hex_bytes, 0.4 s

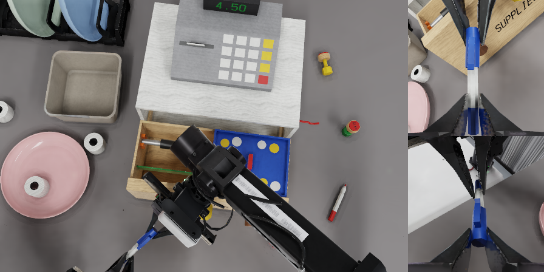R -80 753 32, -64 59 -50, -71 -21 67, 14. L -130 764 -20, 21 60 78, 70 46 -54, 9. Camera 907, 2 96 28, 100 -2 0

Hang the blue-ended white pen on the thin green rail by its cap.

8058047FD800800800FFF8078017FE800800800B1D
